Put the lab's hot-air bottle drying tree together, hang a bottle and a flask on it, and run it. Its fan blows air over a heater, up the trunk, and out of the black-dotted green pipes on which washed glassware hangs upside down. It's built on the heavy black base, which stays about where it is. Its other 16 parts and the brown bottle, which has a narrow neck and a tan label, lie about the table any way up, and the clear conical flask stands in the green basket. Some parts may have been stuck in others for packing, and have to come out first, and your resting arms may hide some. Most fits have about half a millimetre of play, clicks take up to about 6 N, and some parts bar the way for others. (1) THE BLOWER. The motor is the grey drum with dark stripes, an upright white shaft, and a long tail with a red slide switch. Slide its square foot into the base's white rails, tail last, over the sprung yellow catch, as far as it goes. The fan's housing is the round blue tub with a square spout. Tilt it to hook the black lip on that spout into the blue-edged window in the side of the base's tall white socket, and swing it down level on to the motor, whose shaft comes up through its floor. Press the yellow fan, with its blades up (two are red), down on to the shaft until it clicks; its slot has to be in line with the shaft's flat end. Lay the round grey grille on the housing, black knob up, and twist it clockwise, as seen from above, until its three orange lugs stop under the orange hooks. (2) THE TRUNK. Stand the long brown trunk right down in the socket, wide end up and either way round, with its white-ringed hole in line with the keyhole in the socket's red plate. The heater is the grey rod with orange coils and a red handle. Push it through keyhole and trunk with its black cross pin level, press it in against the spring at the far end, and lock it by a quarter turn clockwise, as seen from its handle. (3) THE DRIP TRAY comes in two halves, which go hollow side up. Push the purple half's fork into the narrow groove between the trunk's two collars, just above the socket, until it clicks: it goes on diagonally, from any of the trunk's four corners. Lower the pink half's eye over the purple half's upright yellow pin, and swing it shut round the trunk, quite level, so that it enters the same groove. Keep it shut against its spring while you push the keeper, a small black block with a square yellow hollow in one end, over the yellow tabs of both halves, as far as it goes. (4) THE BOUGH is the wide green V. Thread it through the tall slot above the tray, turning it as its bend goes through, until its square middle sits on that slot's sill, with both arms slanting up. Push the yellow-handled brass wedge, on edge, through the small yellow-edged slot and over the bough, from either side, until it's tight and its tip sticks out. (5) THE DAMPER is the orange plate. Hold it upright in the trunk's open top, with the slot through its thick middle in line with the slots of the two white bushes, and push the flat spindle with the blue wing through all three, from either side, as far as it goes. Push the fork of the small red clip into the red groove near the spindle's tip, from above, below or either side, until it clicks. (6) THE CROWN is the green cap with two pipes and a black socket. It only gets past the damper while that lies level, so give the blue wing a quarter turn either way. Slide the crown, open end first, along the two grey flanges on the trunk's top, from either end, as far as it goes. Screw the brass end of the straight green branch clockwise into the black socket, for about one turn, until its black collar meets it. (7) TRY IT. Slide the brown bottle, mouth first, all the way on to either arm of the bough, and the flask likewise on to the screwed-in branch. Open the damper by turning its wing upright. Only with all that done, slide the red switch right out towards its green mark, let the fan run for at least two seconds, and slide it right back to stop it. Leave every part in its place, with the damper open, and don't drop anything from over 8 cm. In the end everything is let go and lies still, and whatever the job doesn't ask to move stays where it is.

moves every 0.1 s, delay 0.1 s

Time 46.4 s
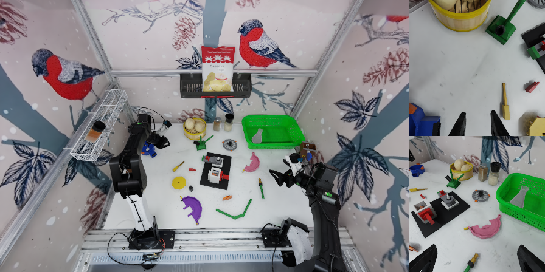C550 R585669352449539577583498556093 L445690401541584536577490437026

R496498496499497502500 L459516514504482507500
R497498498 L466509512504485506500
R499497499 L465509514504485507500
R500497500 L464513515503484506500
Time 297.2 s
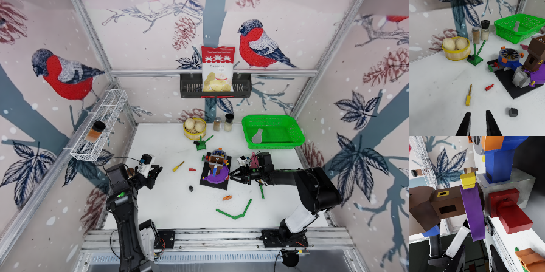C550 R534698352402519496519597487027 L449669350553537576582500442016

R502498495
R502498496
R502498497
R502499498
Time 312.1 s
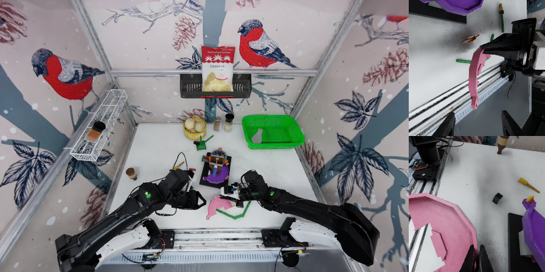C550 R518696325415551509502485599006 L495677311566575510575437481050

R479472500509490510495
R482472500508492510495
R485472501508494510495
R487471501507495510495
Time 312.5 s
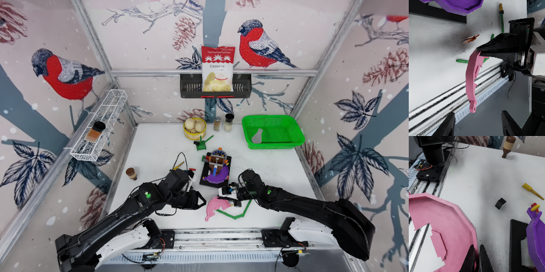C550 R516696325414550506497484599006 L495677311566575510575437481050

R488472502507496509495
R488473501506496509495
R488473502506496509495
R490475502506496508495
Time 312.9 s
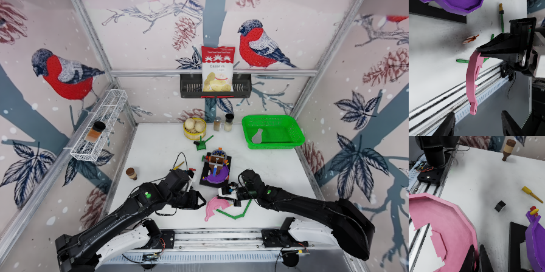C550 R514692325412547505496481598006 L495677311566575510575437481050

R494483501504498506495
R498491500502499503495
R500497499
hold
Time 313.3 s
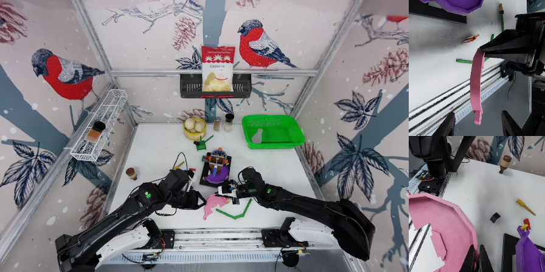C550 R513688325410543505495477597006 L495677311566575510575437481050

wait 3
R501502500
R501502500
R501502500
R501502500
R501502500
R501502500
R501502500 L506507501
R501502500 L511513502
R501502500 L513516503499500499500
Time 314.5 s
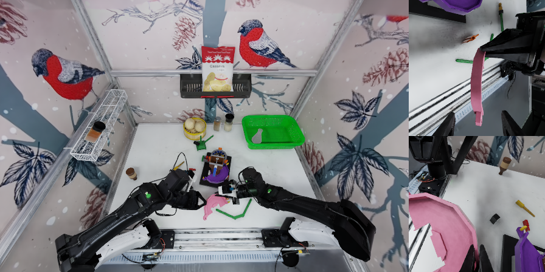C550 R513688325410542505495477597006 L497677310567574509574436479050

R501502500 L512520504
R501502500 L511519505
L510517504
L508514505
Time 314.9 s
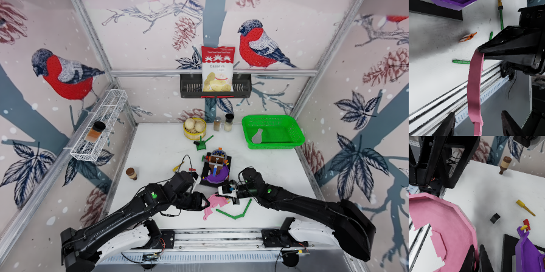C550 R513688325410543505495478597006 L500681310566574507574436479050

L507512505500497499500
L507513504
L507515504
L506515504
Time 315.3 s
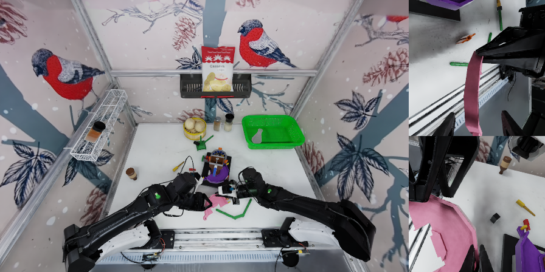C550 R513688325410543505495477597006 L503683311568573508573435479050

L504512504
L502510503
L500508502
L499509502
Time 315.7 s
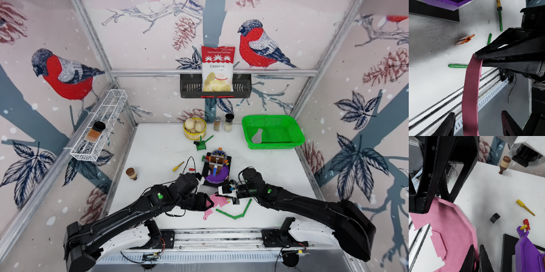C550 R513688325410543505495477597006 L504684312568573508573435479050

L499510501499498502500
L499510501499498502500
L499508501
L499504501
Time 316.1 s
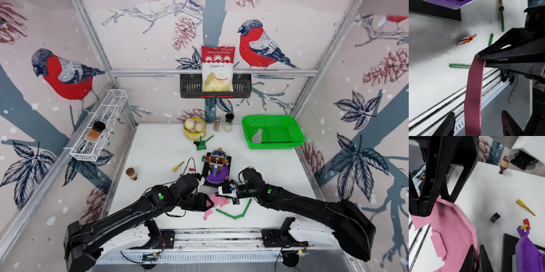C550 R513689325410543505495478597006 L504686312567574509574436481050

hold
hold
hold
hold
L500500500500500500460
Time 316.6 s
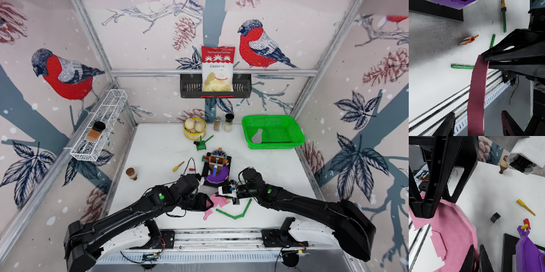C550 R513689325410543505495478597006 L504686312567574509574436481041

L500500500500500500460
L500500500500500500469
L501499500500500500485
L501499500500500500486
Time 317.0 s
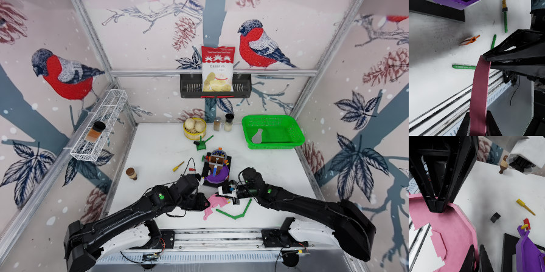C550 R513689325410543505495478597006 L503686312566575509575436481016

L501499500500500500486
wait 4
R499500500500500500514
R500500500500500500511
R507497500500500500509
R514493499 L500497500
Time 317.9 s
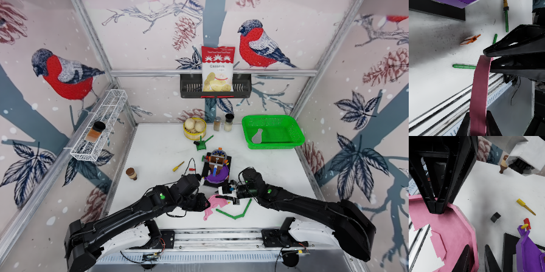C550 R514688325410543506495477597017 L503687312565575509575437482016

R519492498 L500497501
R520494496 L500497500
R518500494498498498500 L500497500
R515503493497497497500 L500497501
